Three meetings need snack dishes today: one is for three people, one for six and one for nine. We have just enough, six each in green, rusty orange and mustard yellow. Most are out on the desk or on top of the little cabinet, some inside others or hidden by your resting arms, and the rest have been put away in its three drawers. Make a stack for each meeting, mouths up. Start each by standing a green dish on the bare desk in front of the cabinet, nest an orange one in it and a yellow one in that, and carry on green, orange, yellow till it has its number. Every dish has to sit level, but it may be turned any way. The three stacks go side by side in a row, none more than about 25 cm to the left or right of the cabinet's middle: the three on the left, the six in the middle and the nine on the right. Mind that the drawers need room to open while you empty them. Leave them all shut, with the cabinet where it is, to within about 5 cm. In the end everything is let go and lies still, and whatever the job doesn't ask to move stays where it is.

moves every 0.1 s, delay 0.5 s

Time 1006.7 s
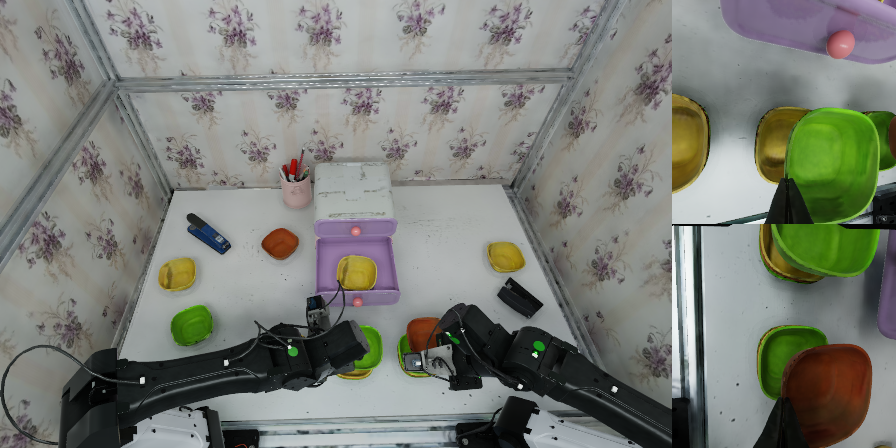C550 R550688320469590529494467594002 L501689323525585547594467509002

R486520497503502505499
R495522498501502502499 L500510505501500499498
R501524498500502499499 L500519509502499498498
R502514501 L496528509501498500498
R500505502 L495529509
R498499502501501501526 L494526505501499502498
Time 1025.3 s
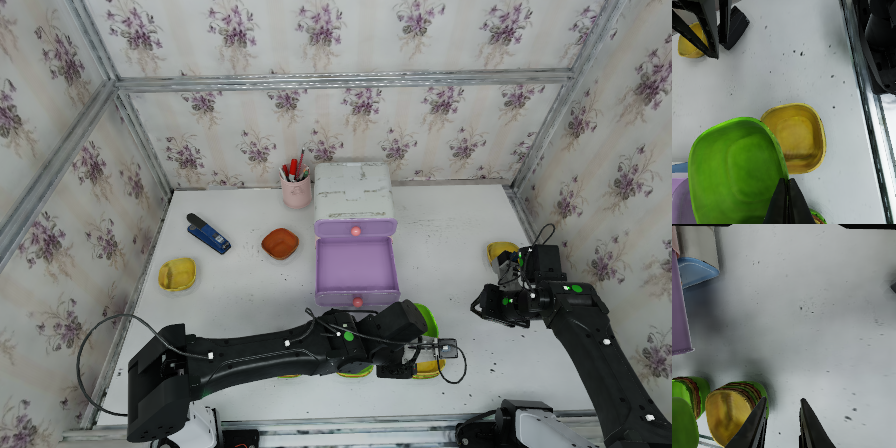C550 R579685346473588538593534489026 L540681322561575526497534406004

R504493506 L509505495499505497497
R502493504 L508502495499504497496
R500494502 L507499496499503497497
R500494502 L507497496499502497497
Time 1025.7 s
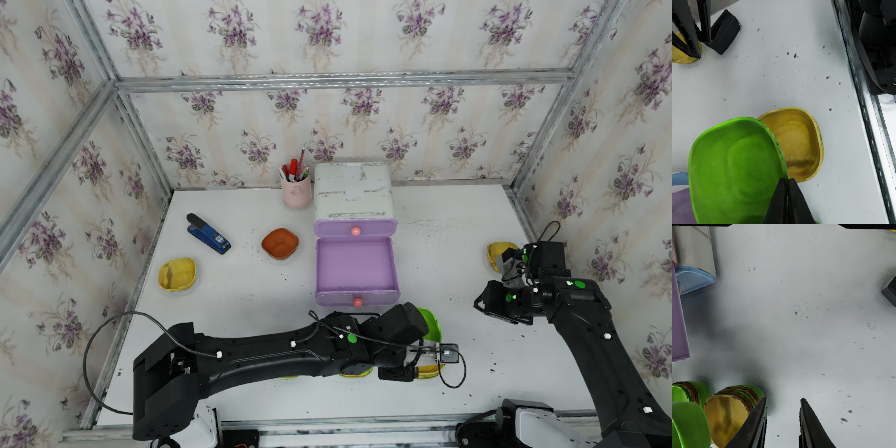C550 R581685348473588539593534486026 L541684321561576523494534406004

R500494502 L506497496499502497497
R500494502 L506497496499502497497
R500495501 L505498497499502498497
R499498499 L503499497
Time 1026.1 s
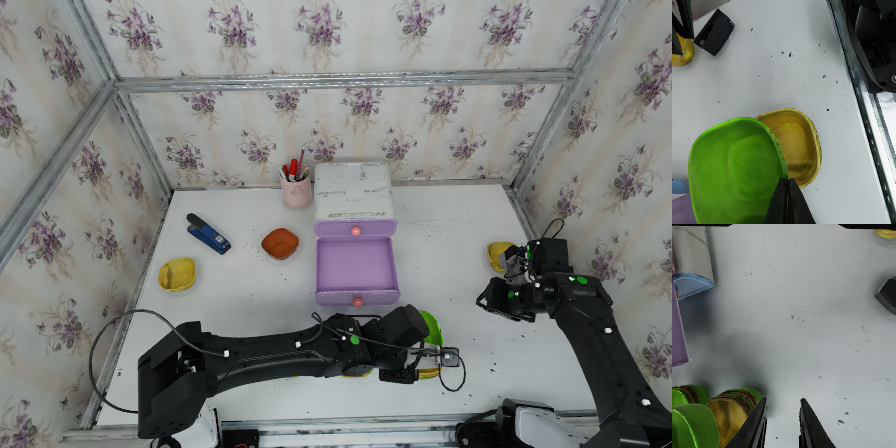C550 R582684349474588539593534486026 L542686321561576522492534406004

R499500498 L502500498
R499501498
hold
hold
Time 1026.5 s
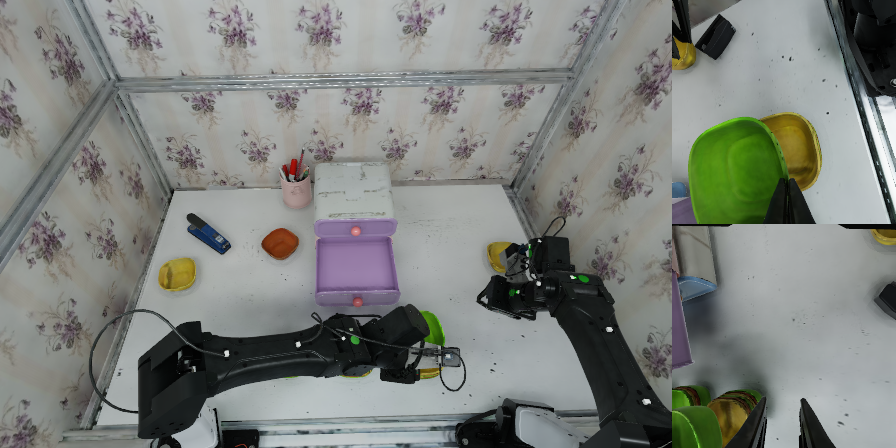C550 R582683350473588540593535486026 L543685320563575521491534406004

hold
hold
L501508495501506503497
L503516489501511507497
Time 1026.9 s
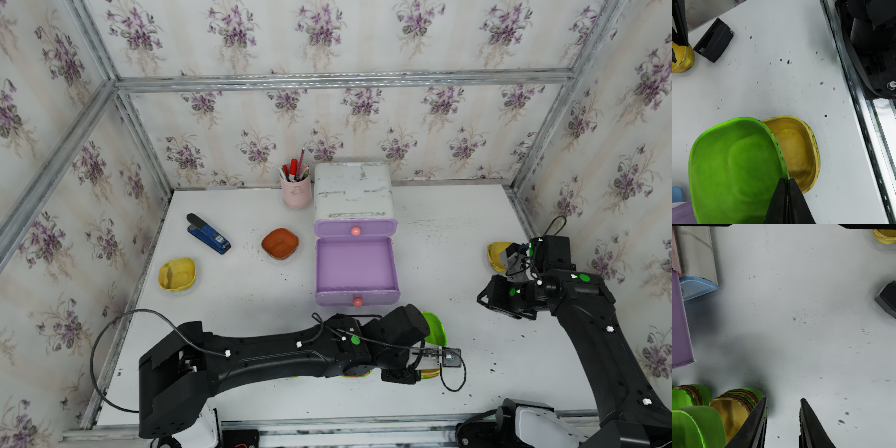C550 R582683349473588539593535486026 L544685320564574520491533406004

L508519489501511506497
L513517492501509504497
L508520493500506503497
L502524494500503502497
L500517496
L498511496
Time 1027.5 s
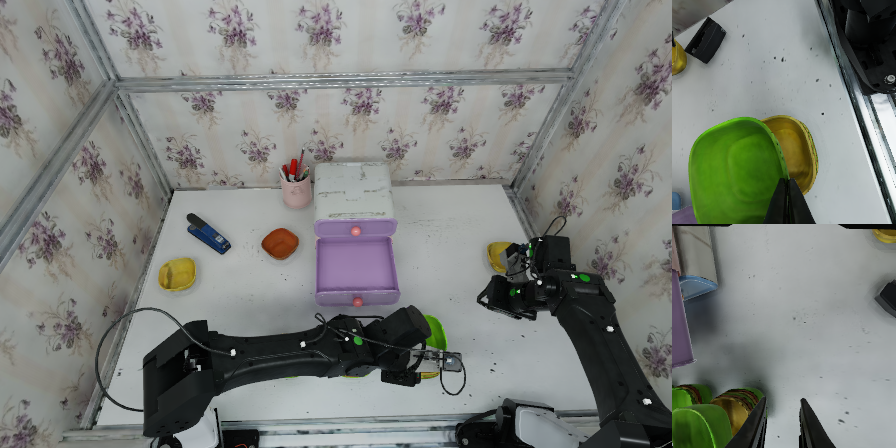C550 R582683349473588539593535486026 L544690318561577516483533407004

L500504498500501500524
L500501499500501500524
L500502499500501500517
L499503498
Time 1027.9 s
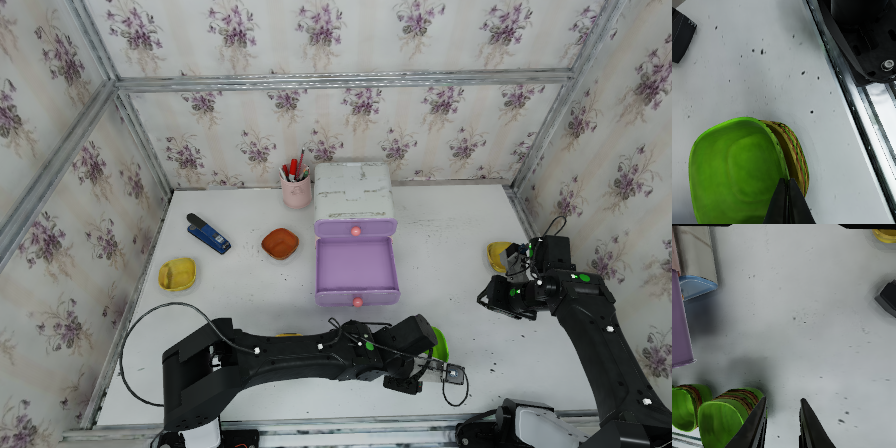C550 R582683349473588539593535486026 L545697317559580513478532408004

L498503498
L498503498
L498503499
L499501499
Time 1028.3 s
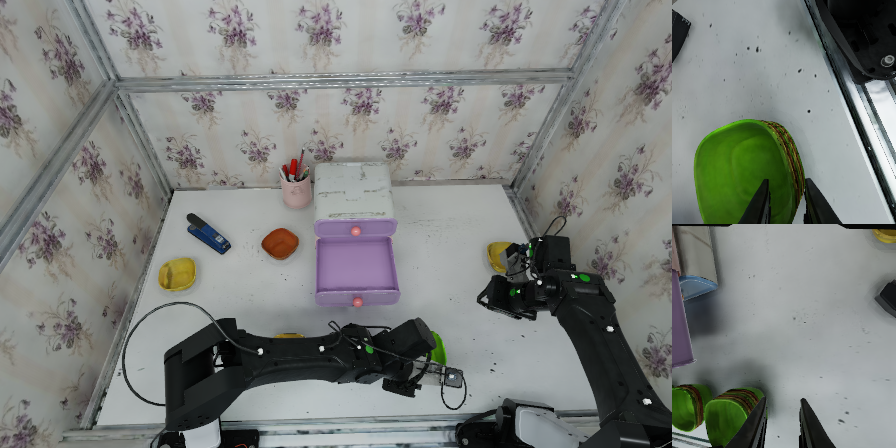C550 R582683349473588539593535486026 L546698317559579513477532408026

L491492500501496504500
L483483501503493508500
L484468506507490504500
L490450513511489498500
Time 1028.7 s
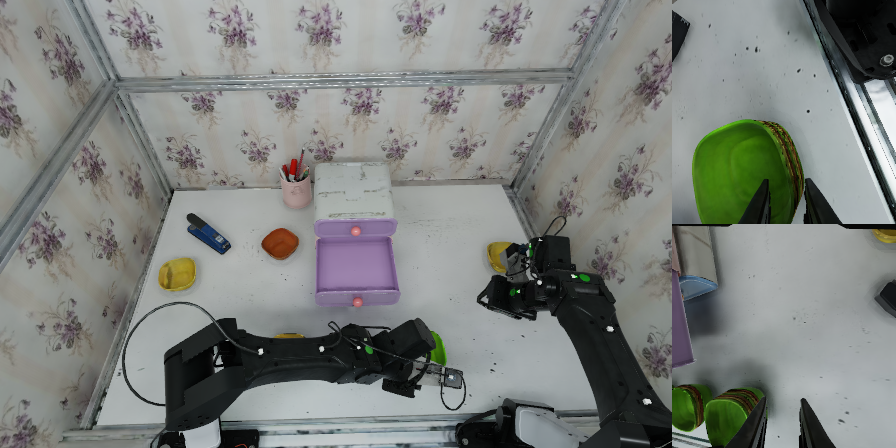C550 R582683349473588539593535486026 L546698316559579513477532408026

L484449525513487494495
L476456533513485495495
L471469534512485497500
L463482537511484499500
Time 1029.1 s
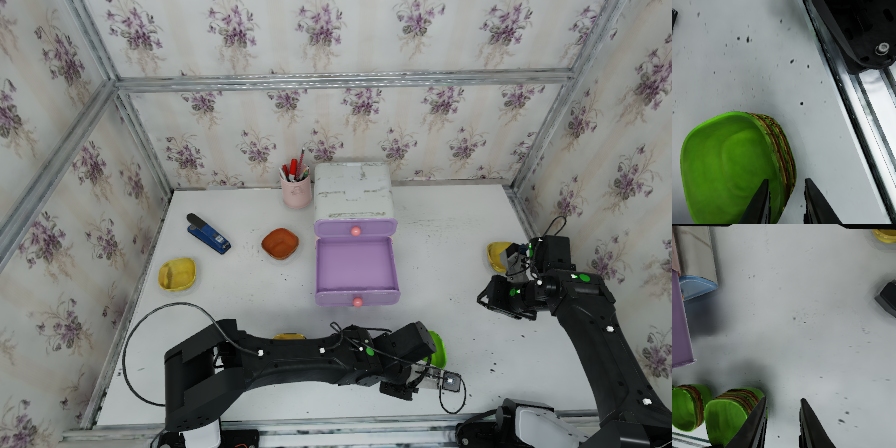C550 R582683349473588539593535486026 L542699315553584514476531408026

L460490538511484500500
L462489537511486500500
L466485538513486498494
L467482539514487496494
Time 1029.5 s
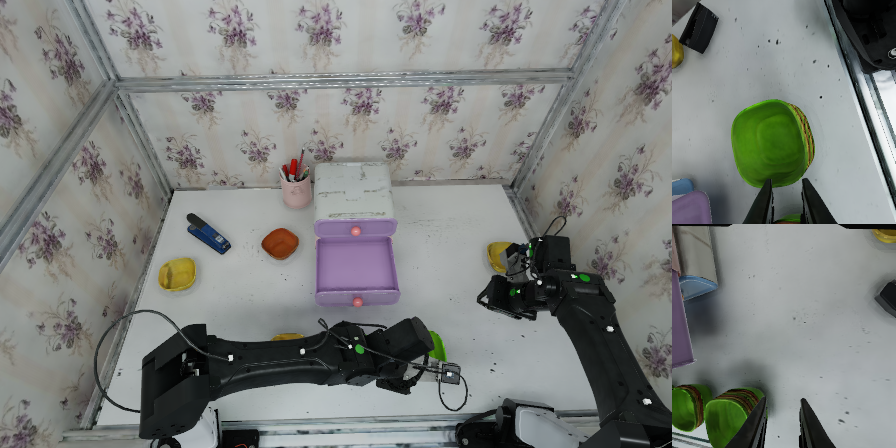C550 R582683349473588539593535486026 L539686320556578528486543411022

L468483538514487496500
L468485539514487496500
L468486539514488496500
L471488535513489496500
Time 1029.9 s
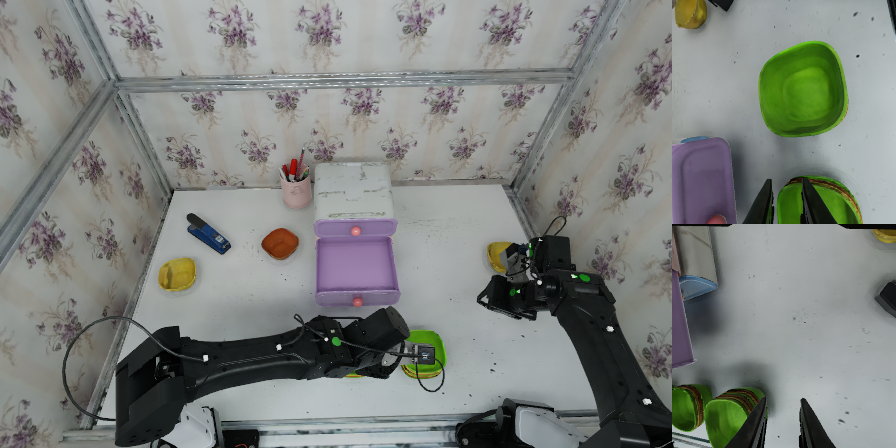C550 R582683349473588539593535486026 L526688330548577541495549413020

L474492532510492498495
L478496530508495499495
L484494537506497499500
L491492543505498498500
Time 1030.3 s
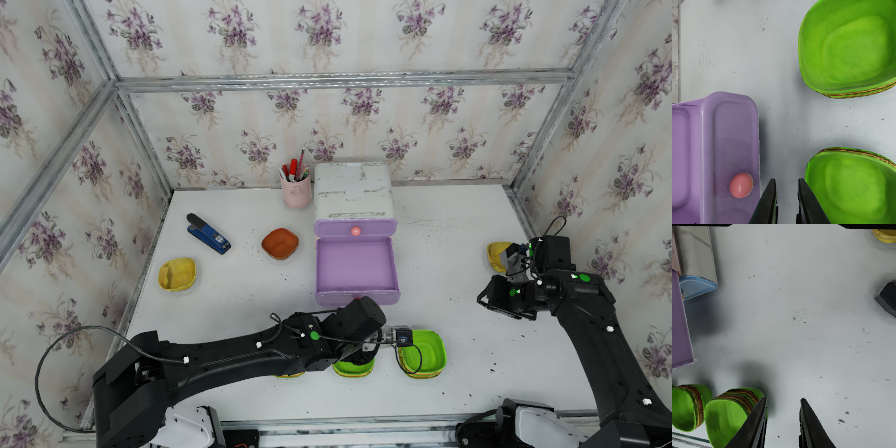C550 R582683349473588539593535486026 L516688339544573553505557418017

L499489544504499497500
L504488546504500497500
L505483549504500497500
L504481550505500496500
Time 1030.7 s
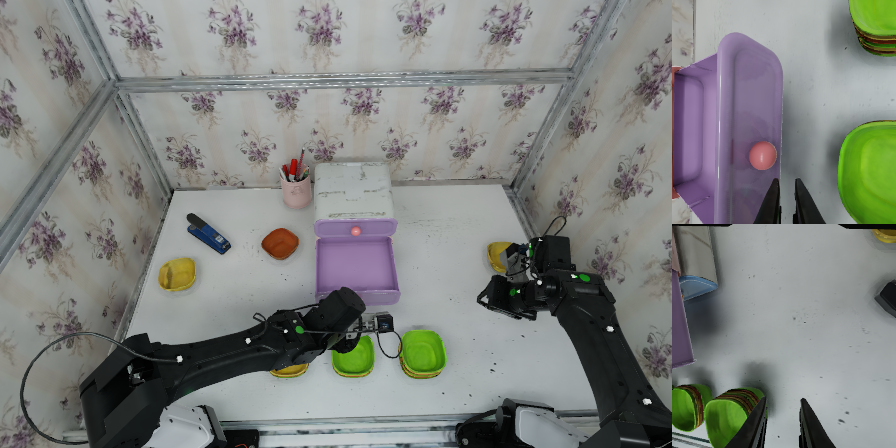C550 R582683349473588539593535486026 L507690348538571560509561421012

L503482550505500497500
L503482549505500497500
L502482551505499497500
L501482553505498497500
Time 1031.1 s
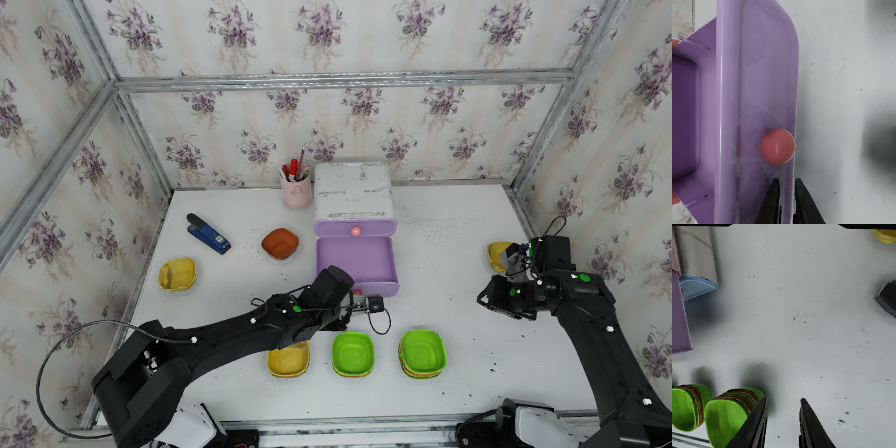C550 R582683349473588539593535486026 L505693360537572559509560421012

L500483548504498497500
L500484543504498498500
L499484537504498498500
L499483536504497498500
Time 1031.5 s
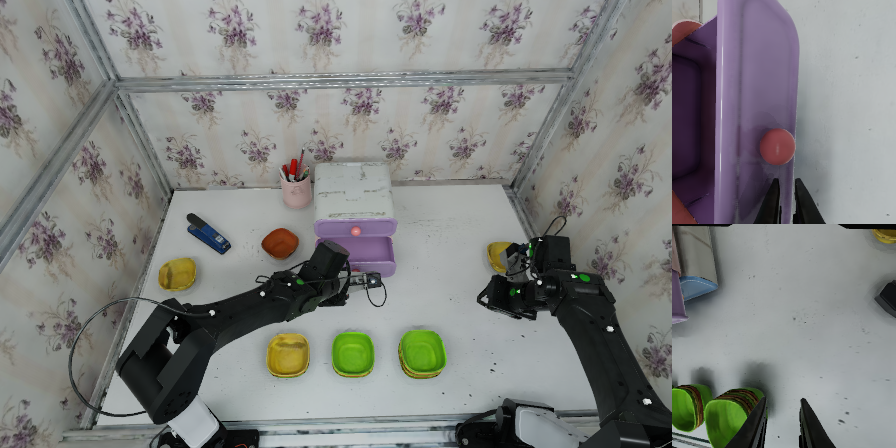C550 R582683349473588539593535486026 L504692374536572559510560421012

L499484526504498498500
L499485518504498498500
L498486512504498498500
L498486511504498498500
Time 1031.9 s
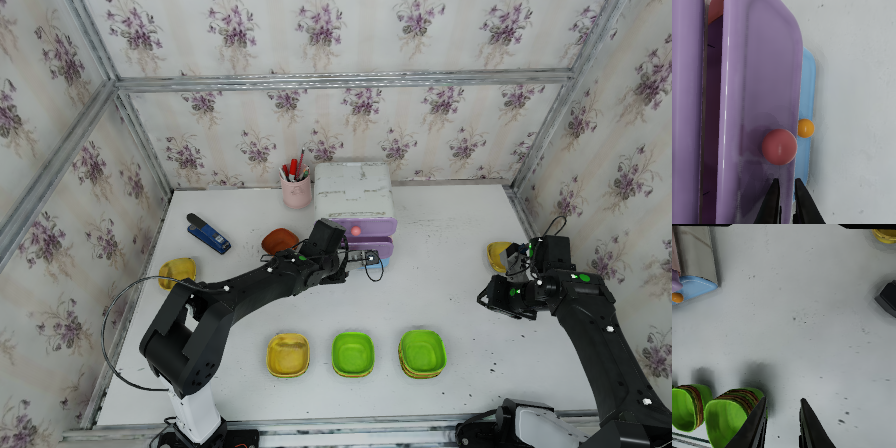C550 R582683349473588539593535486026 L504692387536571561512561422012

L500482500504497496500
L501478488504496494500
L496476477502495490500
L490474468501495487500
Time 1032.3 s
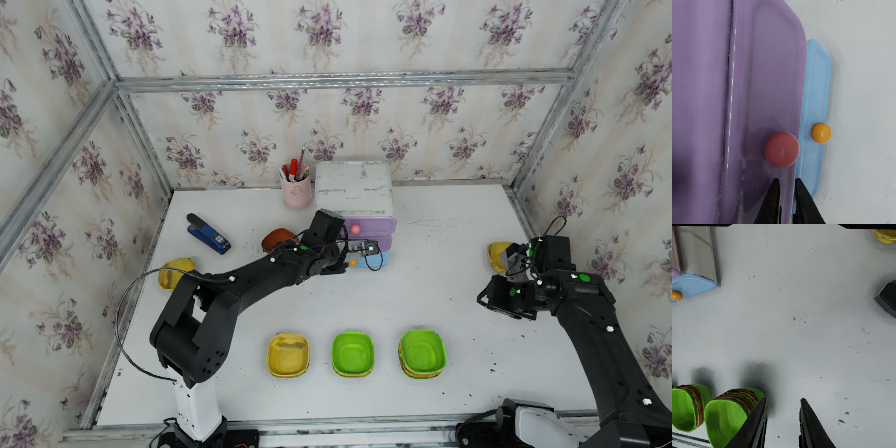C550 R582683349473588539593535486026 L504691391536571561512561422012

R507503513502498494505 L481476470500493485505
R513506526505496488505 L474482475499493484505
R519510538507494482500 L467488484497491484508
R520509544510492479500 L460491493496489483505
R522507547511491478500 L461490505496488482507
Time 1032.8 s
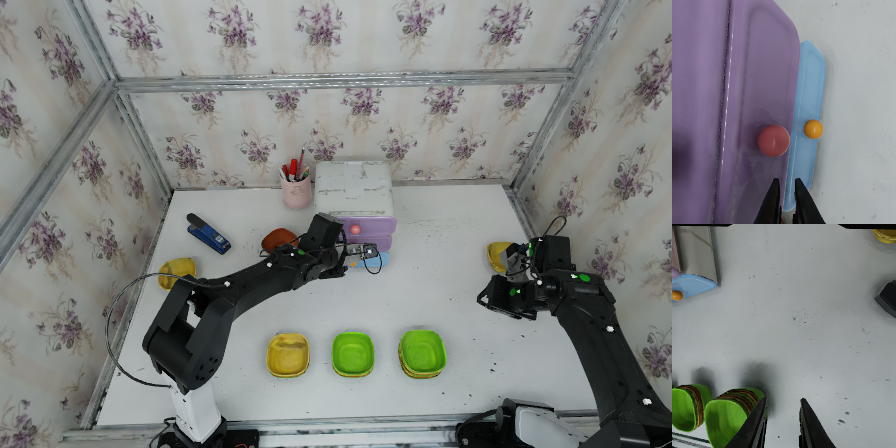C550 R582683349473588539593535486026 L502689385537570561516560422012

R523505549512491477500 L465489512497489482500
R523505549512490477505 L472488522498490482506
R522505549512490476505 L476488527498491482500
R523505549512490476500 L480492531498492483505
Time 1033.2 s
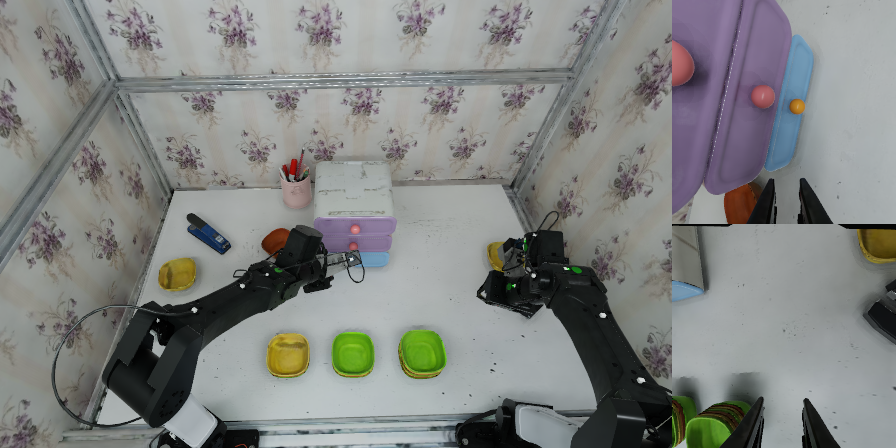C550 R586687357482590540596524490031 L492688378540567562530555422021

R523504549513490476500 L482497535498492484500
R517499537510493482500 L491494526500495487500
R515498535510493484500 L493496522501496489505
R513497532509494485500 L495497519502497491505
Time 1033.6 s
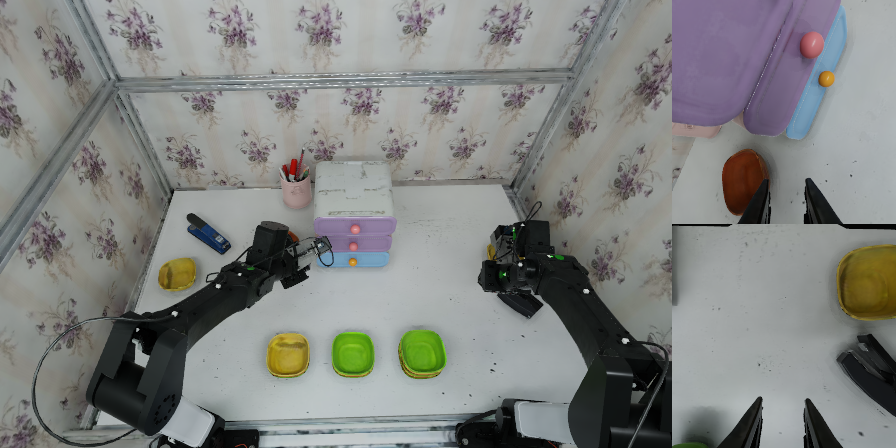C550 R592691370495588547600506500035 L479686384541563566547547425028

R513499532508494485500 L494501520502497492500
R510499526507495488500 L494500517501497493500
R508498522506496489505 L497499512502498494500
R507498519505496491505 L500498509502499496500
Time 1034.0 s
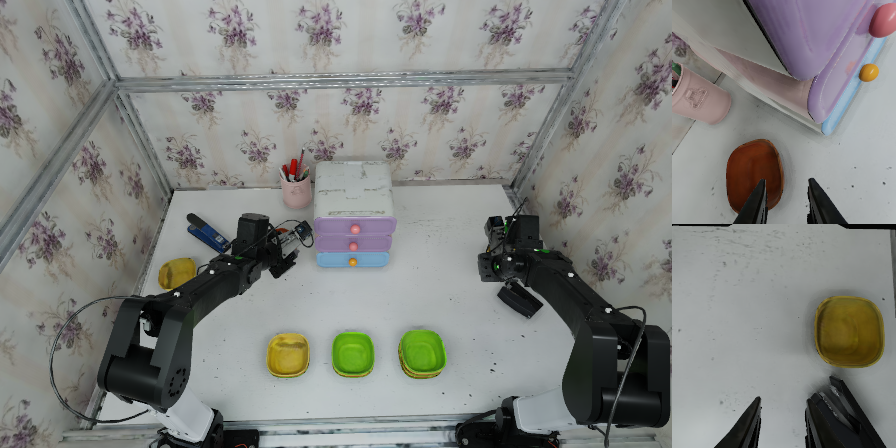C550 R597694381506584554599488507035 L473690391543561566557538428033

R506500517504497492500 L501499507502499497500
R505501515503497493500 L500503505501499497500
R505500514503498494500 L499504504501499497500
R505500513503498494500 L498505503
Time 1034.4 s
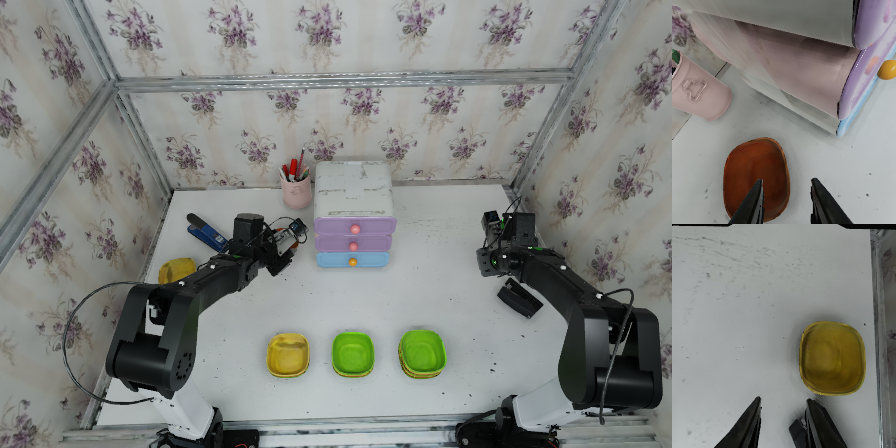C550 R600695387512580559597477511037 L470694395544560567561535429036

R505500513503498494500 L498508502
R504500512502498494500 L498509500499498498500
R503500510502499495500 L499507500
R503499508502499497500 L498503500
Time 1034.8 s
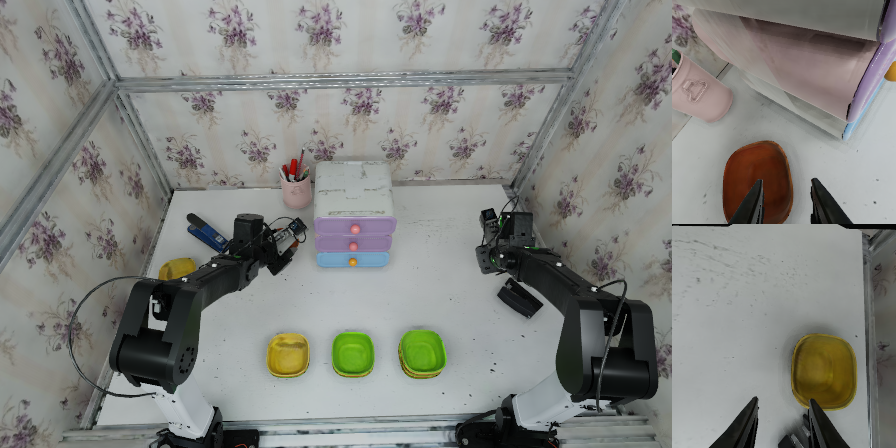C550 R601696391515578560595472512040 L471694397545558568561535429036

R502498506501499497500
R501499505 L499501499
R501499504 L499502499
R501501503 L498502499
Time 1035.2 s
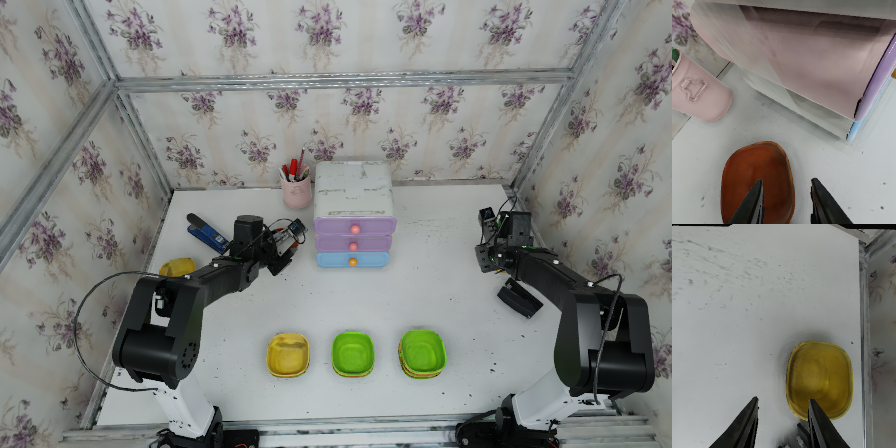C550 R602696393517577562594469513040 L470696397545558568561535429036

R500501503
R500500502
R499499502
hold
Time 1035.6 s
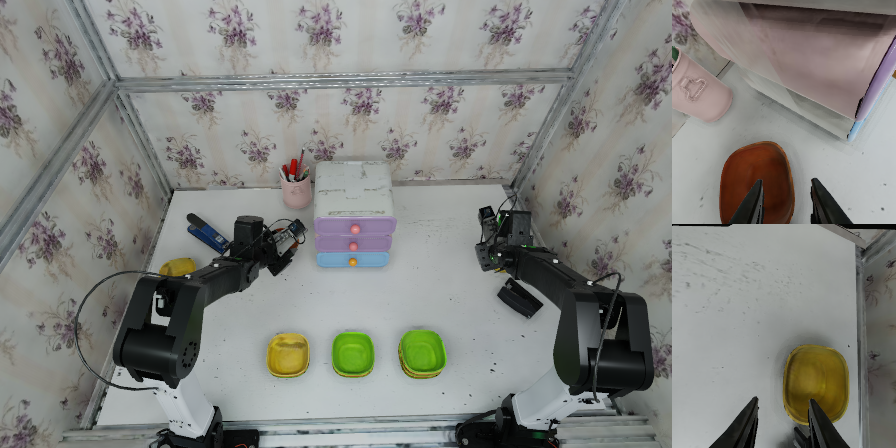C550 R602696394517576562594468513040 L471696397545558568562535430036

hold
hold
hold
hold
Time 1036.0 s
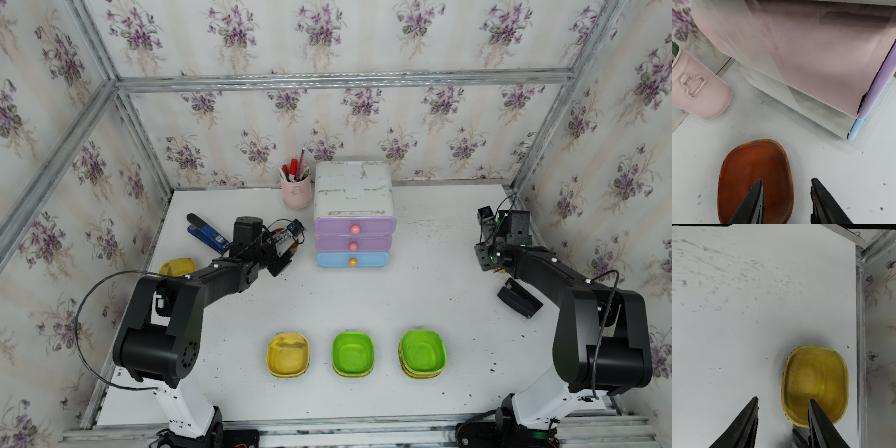C550 R603696394518576562593466514040 L470697397545558568563534430036

L499506503502500500500
L499513507505500499500
L497522507503500500500
L496525506
L496521505500500500500
L496518504500500501500
L498511503500501501490
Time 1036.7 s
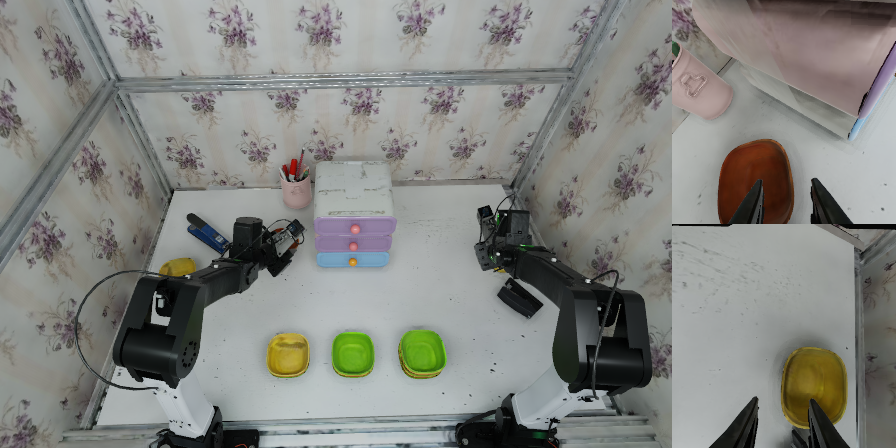C550 R602696394518576563593466514040 L470698398544557569564535431036

L500505501501501501490
L501500501501501500494
hold
hold
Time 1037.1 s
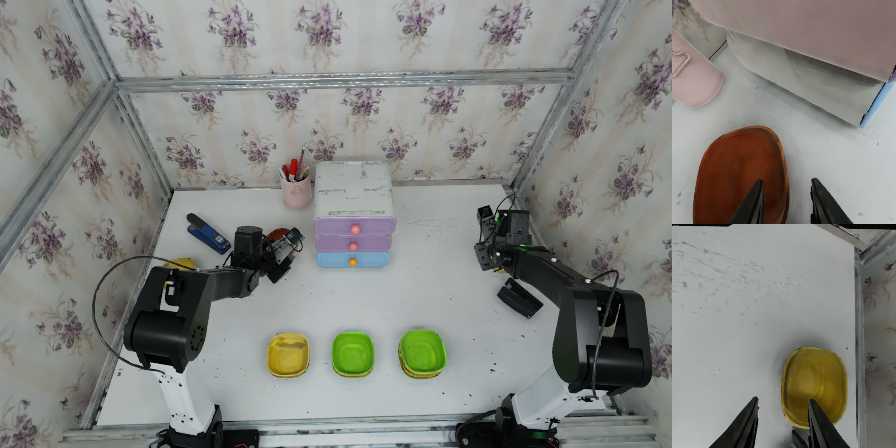C550 R602696394518576563593466514040 L468707398543558569565533431036

hold
L501500501501501501474
L500500501501501501474
L500501500500501501491
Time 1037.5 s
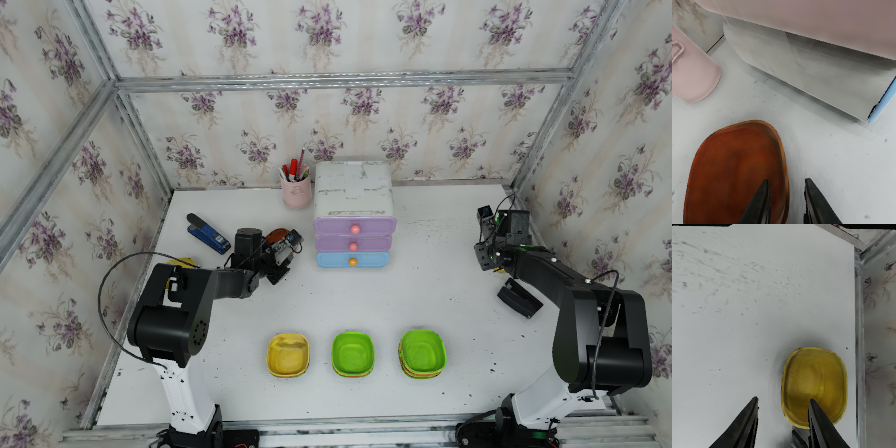C550 R602696394518576563593466514040 L467709399543558569565533431026

L500502499
hold
hold
L501489498499502500496
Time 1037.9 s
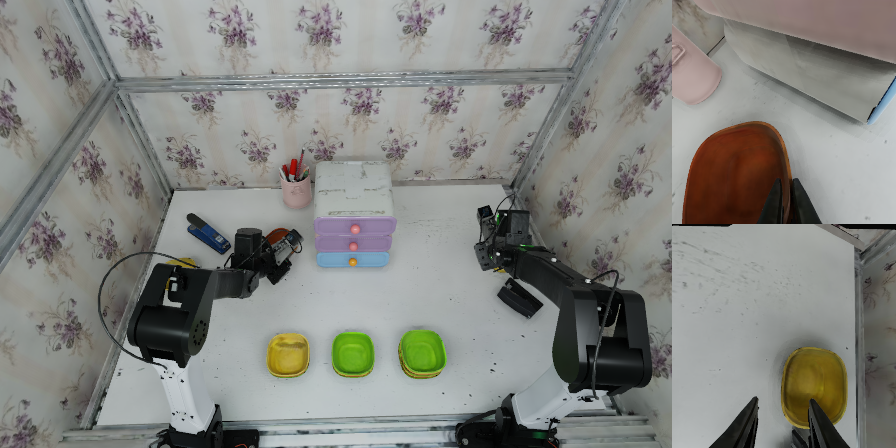C550 R602696394518576563593466514040 L468708399544557569564534431005

L501478496498503500496
L501463496498506500496
L501449497500508500496
L502440496502511499496
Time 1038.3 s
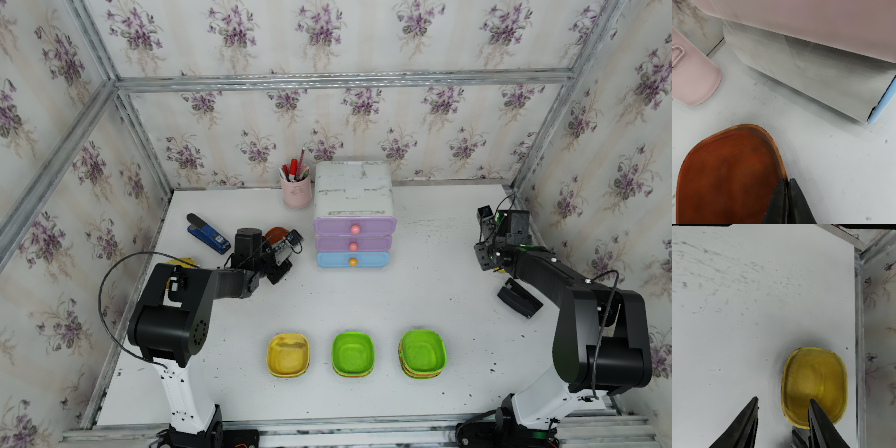C550 R602696394518576563593466514040 L468709399544558569564534431005

L503441491502513499496
L505450477501516499496
L506456468500518499496
L507466458500518499496
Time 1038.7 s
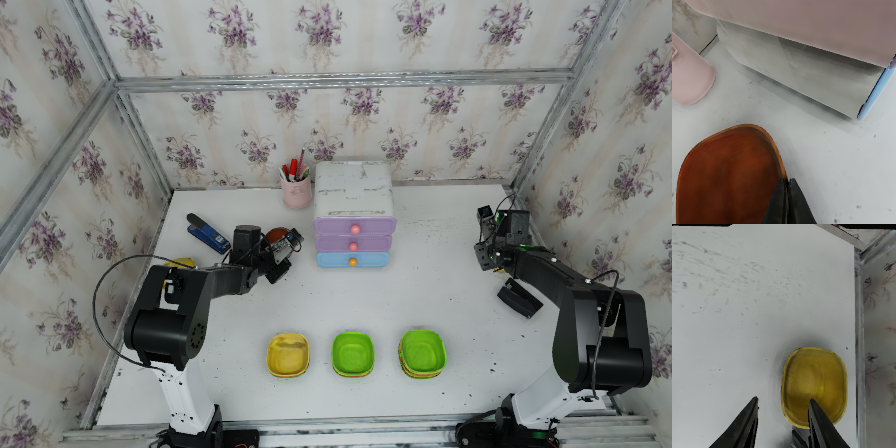C550 R602696394518576563593466514040 L467704398546561565561531427005

L506472454501517499496
L508480451501514499496
L508490448500512499496
L512496449499511499496
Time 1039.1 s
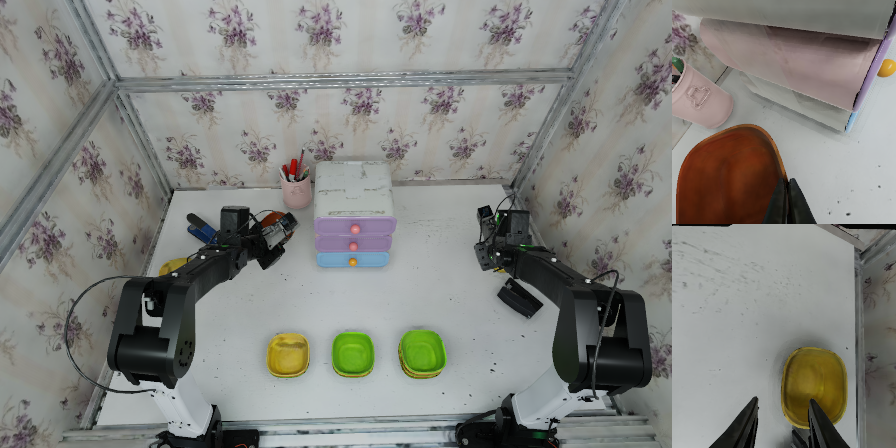C550 R602696394518576563593466514040 L467689395554559560552532421005

L515496452499511499496
L518494455500511499496
L521493455501511499496
L523494455501511499496
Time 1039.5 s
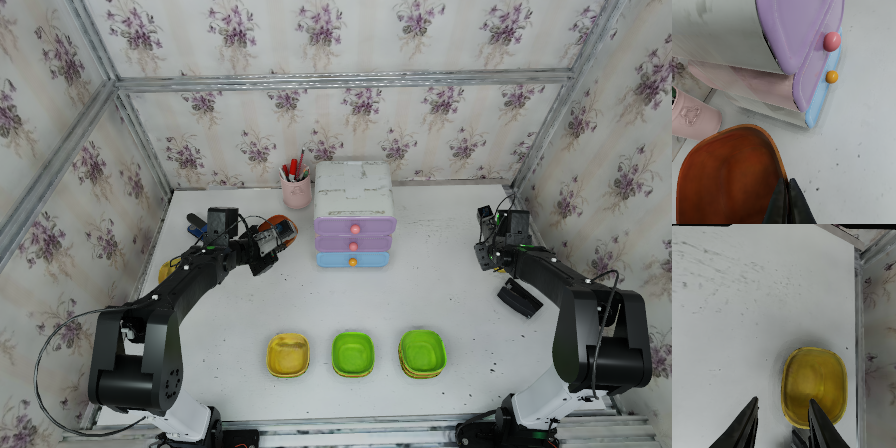C550 R602696394518576563593466514040 L469683382562558552541533415005

L523495456500510499496
L524495458500510499496
L523496459500509499496
L523497459500509499496
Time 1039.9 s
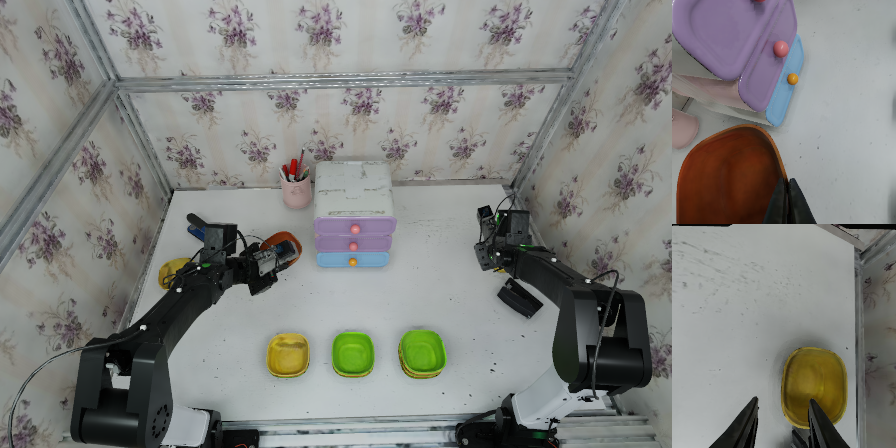C550 R602696394518576563593466514040 L473683369566559546533532411005

L523498460499508499496
L523497461499507500496
L523498462499507500496
L522499462500507500496
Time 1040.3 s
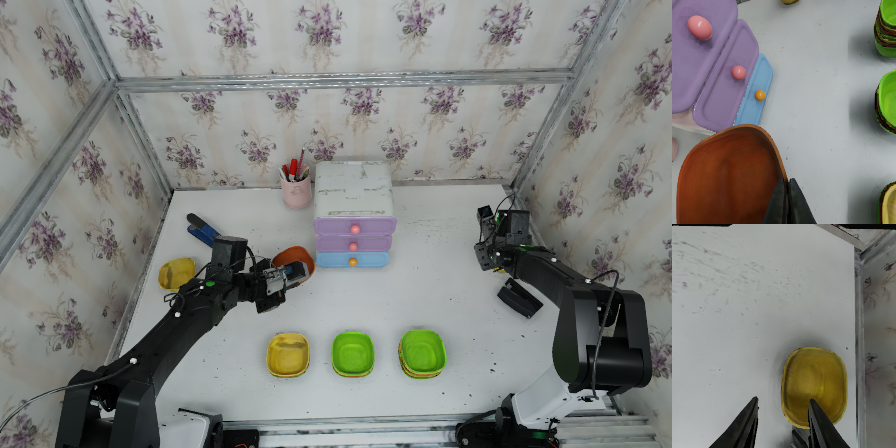C550 R602696394518576563593466514040 L480682357571558538522533408005

L521500462500507500496
L521501463500507500496
L520501465500507499496
L512500479
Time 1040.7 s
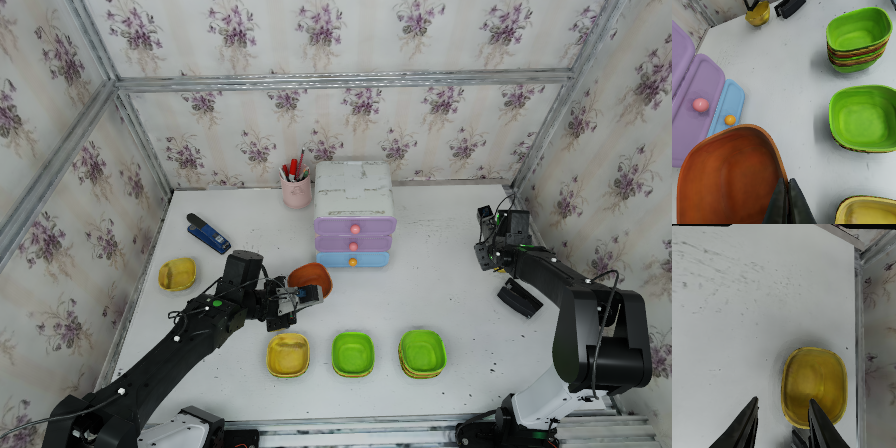C550 R602696394518576563593466514040 L490681344576558529510534406005

L511501483501502499496
L511500485502502499496
L513501483502503498496
L510499487502502498496
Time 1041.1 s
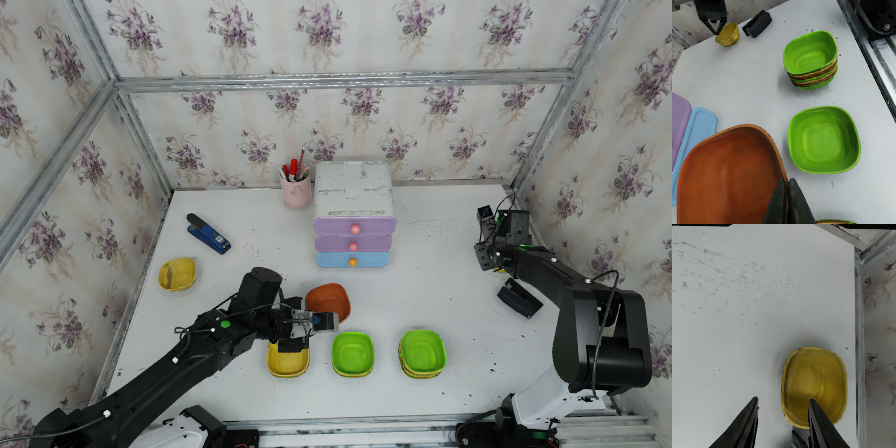C550 R602696394518576563593466514040 L498682330579558518497533406005

L506500493502501498496
L505501496502500498496
L504503496502500498496
L504504496501501498496
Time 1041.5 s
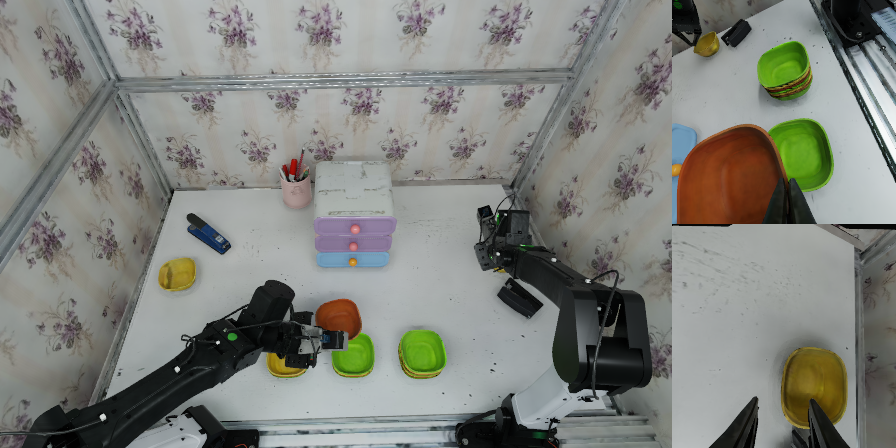C550 R602696394518576563593466514040 L502684323580559512490532406005

L504504497
L505504497501501498496
L505504495
L504502497501501499496
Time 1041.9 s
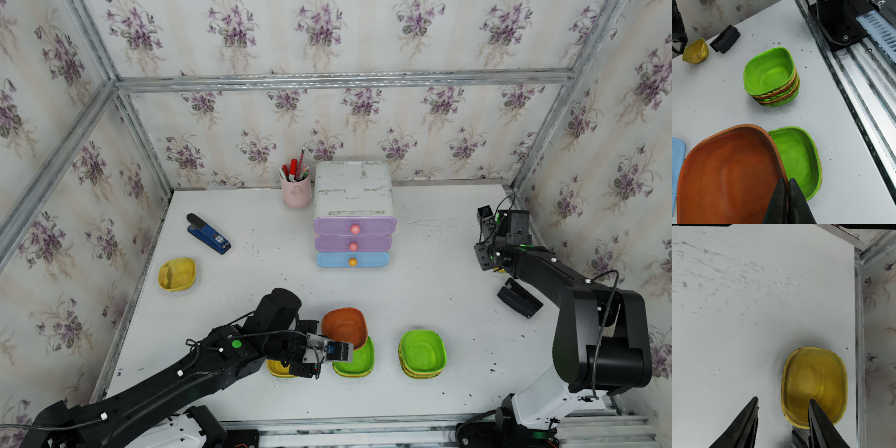C550 R602696394518576563593466514040 L504686321580559510488533406005

L503499498
L502498500
L502496500
L502496501
